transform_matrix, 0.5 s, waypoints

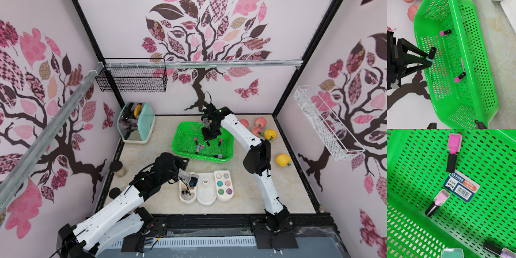R 419 -11 141, 10 27 -96, 38 -90 -22, 17. L 228 104 209, 64 -54 -55, -44 34 -83, 31. Camera -132 65 887, 64 0 -76, -1 -100 -1
right matrix: 0.920 0.380 0.100 0.419 0.342 -0.899 0.272 -0.011 0.193 -0.216 -0.957 0.141; gripper: 0.017
left matrix: -0.636 -0.436 0.636 0.228 -0.771 0.337 -0.540 0.104 0.021 -0.834 -0.551 0.209; gripper: 0.031

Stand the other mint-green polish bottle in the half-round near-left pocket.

right matrix: 0.867 -0.499 -0.012 0.321 -0.452 -0.796 0.403 0.042 -0.210 -0.344 -0.915 0.194; gripper: 0.002
left matrix: -0.676 -0.189 0.713 0.246 -0.719 0.384 -0.580 0.093 -0.164 -0.904 -0.395 0.222; gripper: 0.030
